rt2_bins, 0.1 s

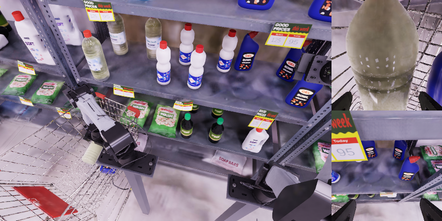R 274 -274 313, 85 -1 -53, -1 -100 0, 92. L 195 561 -368, 0 25 -97, -3 -97 -25, 92. Camera -249 22 672, 60 16 -79, 26 -97 0

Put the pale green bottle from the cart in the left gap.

0 128 128 128 128 128 128 0 128 130 123 128 128 128 0
